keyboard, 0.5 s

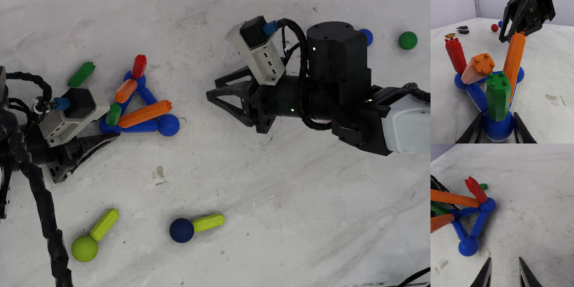R 197 673 364, -76 59 27, 49 26 83, 29. L 43 704 302, 86 24 44, 45 -1 -89, 33. Camera 728, 25 89 37, 96 -27 0

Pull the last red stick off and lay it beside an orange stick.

R> a32 f8 s2 i10 q7 j9 L> x33
